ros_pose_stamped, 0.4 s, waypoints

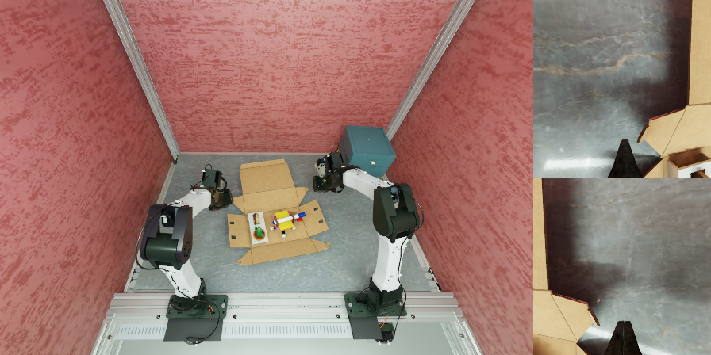R 474 -160 63, 38 31 -87, 18 -95 -26, 0. L 395 244 61, 45 -20 -87, 15 -94 29, 0. Camera -130 85 869, 64 -2 -77, -1 -100 2
right_pose: {position: {x: 0.4737, y: -0.1599, z: 0.0630}, orientation: {x: -0.966, y: -0.060, z: -0.206, w: 0.145}}
right_gripper: {position: 0.0000}
left_pose: {position: {x: 0.3949, y: 0.2442, z: 0.0607}, orientation: {x: 0.961, y: 0.109, z: 0.219, w: 0.127}}
left_gripper: {position: 0.0000}

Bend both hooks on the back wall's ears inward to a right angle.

right_pose: {position: {x: 0.4744, y: -0.1579, z: 0.0613}, orientation: {x: -0.966, y: -0.060, z: -0.207, w: 0.146}}
left_pose: {position: {x: 0.3992, y: 0.2497, z: 0.0600}, orientation: {x: 0.961, y: 0.117, z: 0.227, w: 0.111}}
